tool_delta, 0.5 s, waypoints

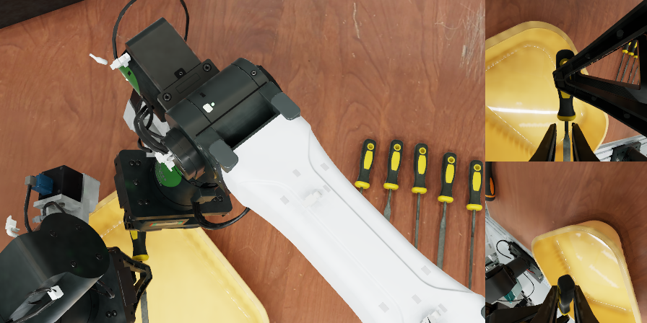R -105 641 129, -50 84 -23, 83 54 17, 17. L -109 642 73, 44 85 30, 87 -48 10, 16. Camera 756, 0 96 28, 100 0 0

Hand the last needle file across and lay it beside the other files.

R496525485500501503483 L504493463499500500504
